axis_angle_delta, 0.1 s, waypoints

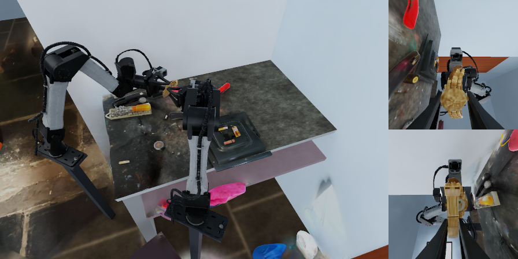R 369 -21 173, 15 99 0, 0 0 -100, 19. L 394 5 166, 15 -99 0, 0 0 100, 43. Camera -246 -417 806, 58 27 -77, 42 -91 0

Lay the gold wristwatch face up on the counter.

right position: 0.0 -0.1 -0.1; rotation: -0.04 0.96 0.26 0.4; gripper: 4.6
left position: 0.0 0.0 0.0; rotation: 0.78 -0.42 0.47 0.4; gripper: 3.4
